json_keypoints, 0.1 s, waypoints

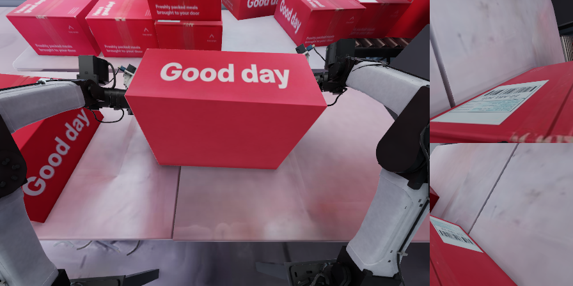R 540 -247 167, 43 78 -45, 47 -62 -63, 0. L 515 146 129, 30 -85 -44, -28 -52 81, 0. Camera 69 -4 555, 54 -6 -84, -6 -100 3
{"right": {"points": [488.5, -341.6, 220.5, 535.1, -241.3, 172.9, 544.6, -253.6, 160.4]}, "left": {"points": [478.7, 247.3, 181.7, 512.4, 140.5, 137.3, 518.0, 150.9, 121.1]}}

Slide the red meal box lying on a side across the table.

{"right": {"points": [499.2, -316.4, 213.4, 534.7, -208.1, 174.4, 545.3, -218.3, 160.8]}, "left": {"points": [485.5, 215.4, 189.0, 514.5, 104.5, 152.2, 522.4, 113.6, 136.3]}}
